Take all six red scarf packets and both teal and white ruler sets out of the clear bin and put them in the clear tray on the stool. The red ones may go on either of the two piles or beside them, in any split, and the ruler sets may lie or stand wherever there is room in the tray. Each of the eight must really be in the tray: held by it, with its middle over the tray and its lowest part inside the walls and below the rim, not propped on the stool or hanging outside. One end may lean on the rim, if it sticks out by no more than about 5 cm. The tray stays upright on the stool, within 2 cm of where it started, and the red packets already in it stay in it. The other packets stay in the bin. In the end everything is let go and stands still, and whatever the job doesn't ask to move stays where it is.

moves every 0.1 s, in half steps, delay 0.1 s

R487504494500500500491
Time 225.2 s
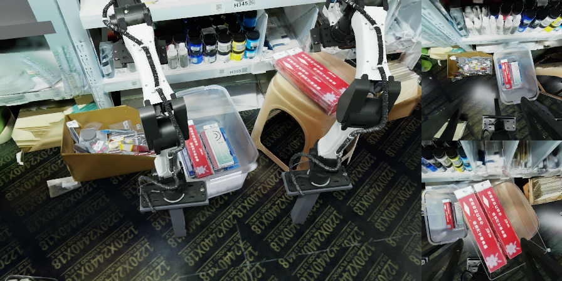C553 R585661457495588547599498514094 L448661439493588547599500515094

R472508486500500500491
R449516475500500500495
R434514465
R454504471506506499500
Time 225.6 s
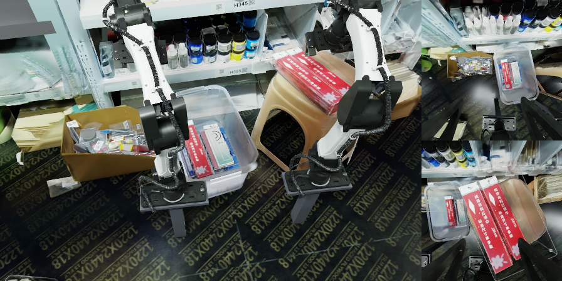C553 R577665454492590543598500518086 L448661439493588547599500515094

R458502472508510499500
R453508473506514499500
R436516467506510499500
R461506478506512499500
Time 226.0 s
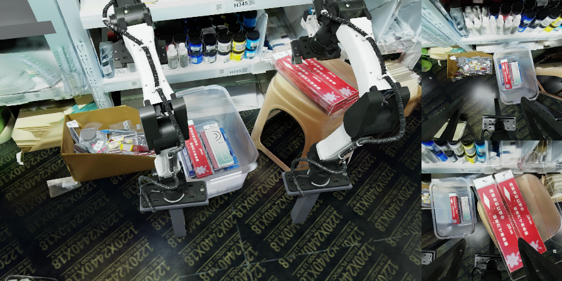C553 R568667449492590543598499520086 L448661439493588547599500515094

R466508481506514499500
R458512482506514499500
R439524473506510499500
R460516482506512499500
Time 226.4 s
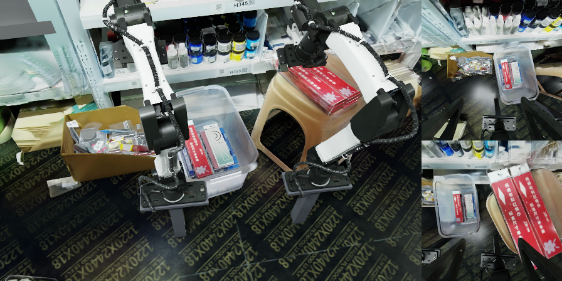C553 R556672444492591542598499522086 L448661439493588547599500515094

R465518491508514499500
R460522494508514501500
R443536490504508499500
R458526496504508499500
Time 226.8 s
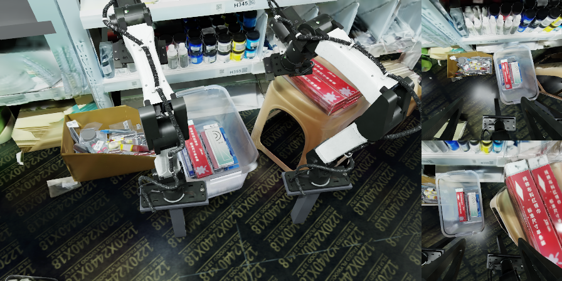C553 R548676440492591542598499522086 L448661439493588547599500515094

R459534506504510499500
R456542510504508499500
R442554508502504498500
R456542510
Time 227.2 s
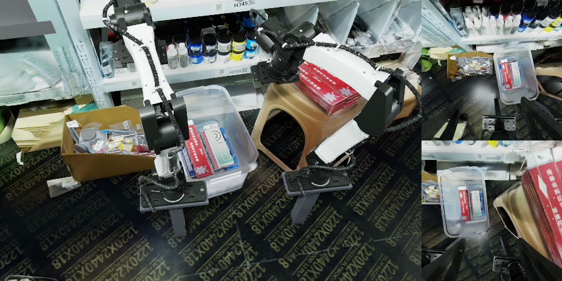C553 R540683439492591540598499522086 L448661439493588547599500515094

R458542514504504501500
R455544516504504501500
R445558517502502498500
R458548514
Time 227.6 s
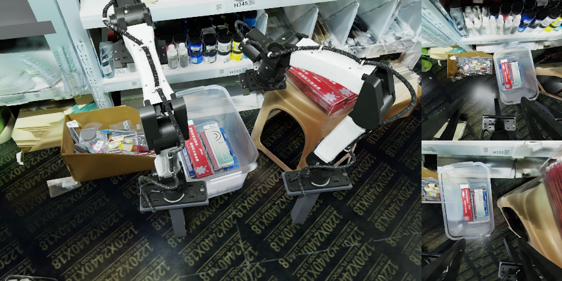C553 R532691440492592538597499523086 L448661439493588547599500515094

R458546514504502499500
R454546514504500501500
R441560514502498498500
R458550512
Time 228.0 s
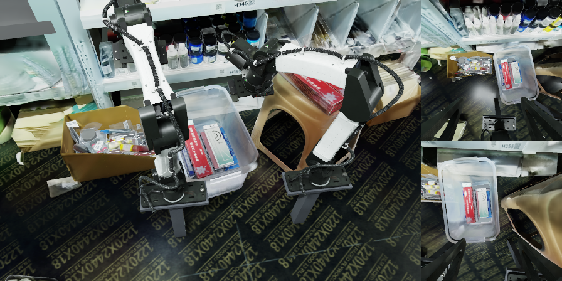C553 R524700441491593536597499525086 L448661439493588547599500515094

R456550512502500498500
R452548511502500500500
R440562510500498500500
R455550506
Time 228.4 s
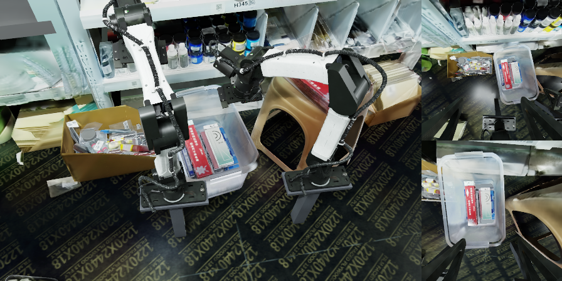C553 R517709443492593535596498527086 L448661439493588547599500515094

R453548507500498502500
R448548509
R436562507498498502500
R447548503
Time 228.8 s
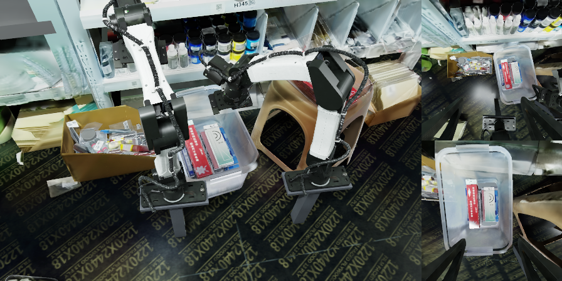C553 R510718444493594533596497528086 L448661439493588547599500515094

R443540506499498504500
R432532513501498508500
R419544515501498508500
R436536509501498506500
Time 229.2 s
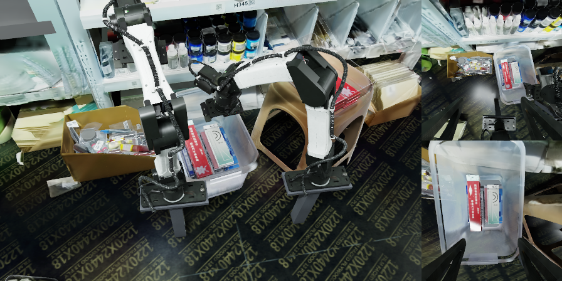C553 R503727445493595532595497530086 L448661439493588547599500515094

R441540506
R438542508501500506500
R428554510501500506500
R443544506
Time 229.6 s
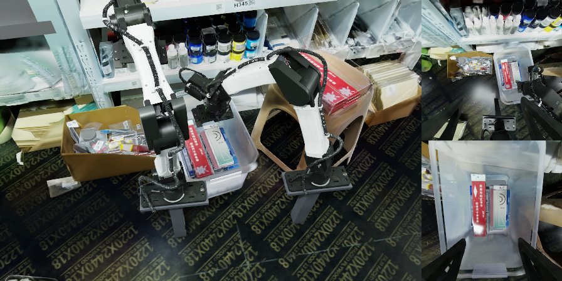C553 R495736446492595531595498531086 L448661439493588547599500515094

R451548503
R451552505
R442566508
R455554504
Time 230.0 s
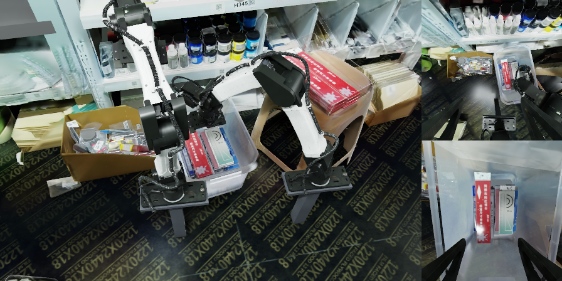C553 R490746446492595531595498532086 L448661439493588547599500515094

R461556503
R463558505
R461568507
R469560504
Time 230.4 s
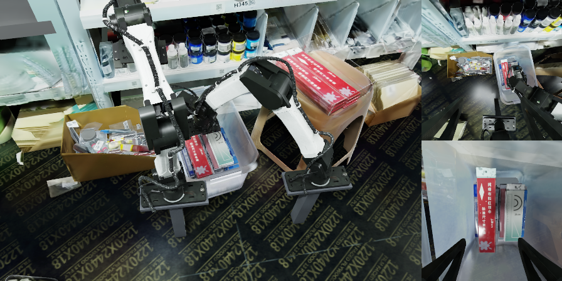C553 R486756447492595531595498532086 L448661439493588547599500515094

R476552501
R475538503
R475536503
R480534501
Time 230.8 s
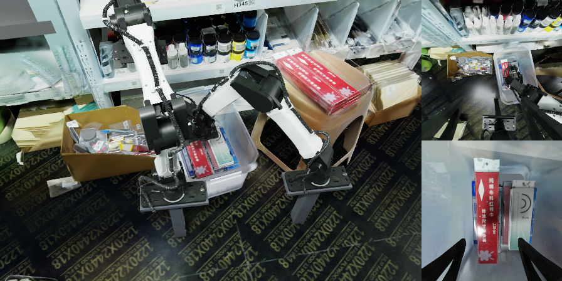C553 R485764447491595531595499531086 L448661439493588547599500515094

R482530501
R484524502
R484522502
R486522500
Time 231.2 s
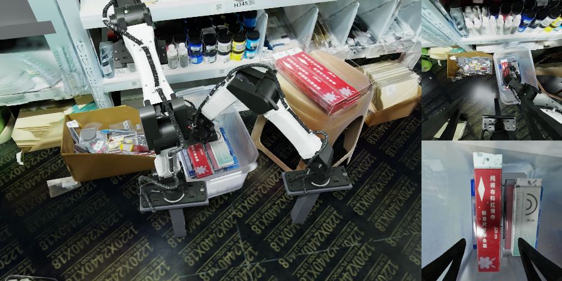C553 R485768447491595531595499531086 L448661439493588547599500515094

R486522500
R488522498
R488516498
R488510498
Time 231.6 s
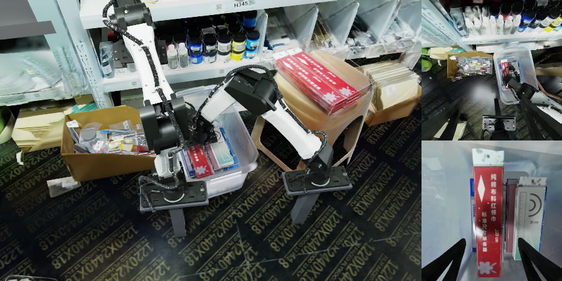C553 R485771447490595531595499531086 L448661439493588547599500515094

R488508498
R490506499
R490508497
R492508497
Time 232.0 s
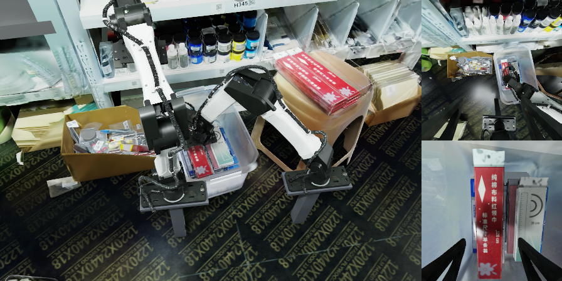C553 R484771447490594531595500531086 L448661439493588547599500515094

R494506497
R498504498
hold
hold
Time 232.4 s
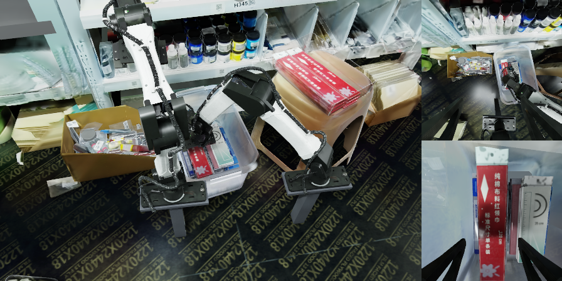C553 R483771447490594531595500531086 L448661439493588547599500515094

hold
hold
R499510504
R497522506
R497532508
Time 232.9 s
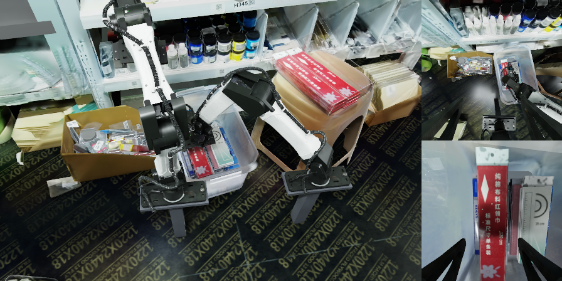C553 R482773447490594531595500531086 L448661439493588547599500515094

R499534506
R497534508
R495530509
R493530509
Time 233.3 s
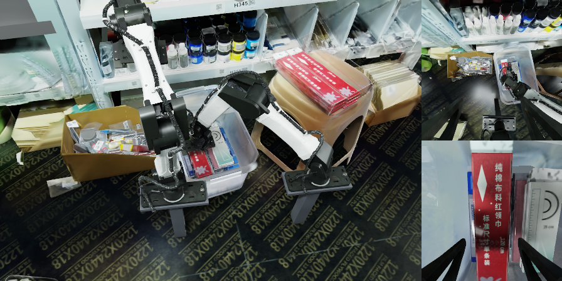C553 R483779447492595530595498531086 L448661439493588547599500515094

R495530509
R495532509
R495532509
R495528509504502503494
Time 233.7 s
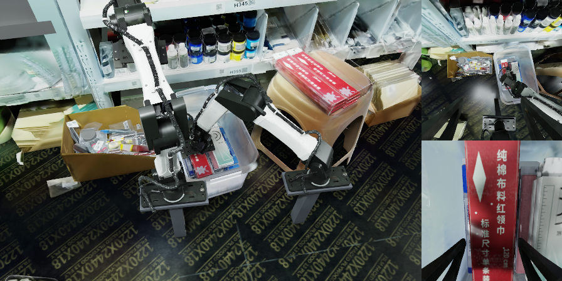C553 R483785447492595530595498531086 L448661439493588547599500515094

R495526509504502503494
R495514509504502503494
R501512506
R508512503502502500495
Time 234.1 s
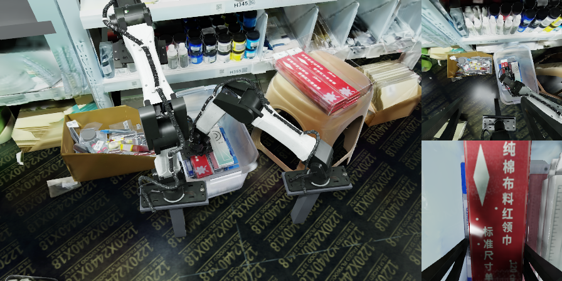C553 R481787447490595531595500531078 L448661439493588547599500515094

R508512503
R508512501500500498488
R508510501500500498488
R510512499500500498488
